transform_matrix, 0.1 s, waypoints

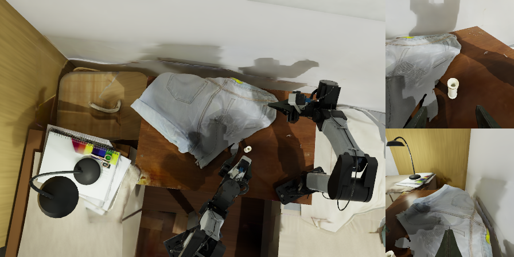R 312 -218 183, 55 83 -9, 83 -55 -1, 1. L 186 -60 76, 49 -77 -40, -84 -54 1, 61. Camera 208 132 1248, 14 -7 -99, -43 -90 0
right matrix: 0.058 0.835 0.548 0.312 0.066 -0.551 0.832 -0.218 0.996 -0.012 -0.087 0.183; gripper: 0.001
left matrix: 0.224 -0.840 0.495 0.186 -0.334 -0.543 -0.770 -0.060 0.915 0.007 -0.403 0.076; gripper: 0.061

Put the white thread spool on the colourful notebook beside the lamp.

right matrix: 0.029 0.847 0.531 0.312 0.058 -0.532 0.845 -0.216 0.998 0.006 -0.065 0.195
left matrix: 0.232 -0.833 0.502 0.186 -0.333 -0.552 -0.764 -0.060 0.914 0.010 -0.406 0.077
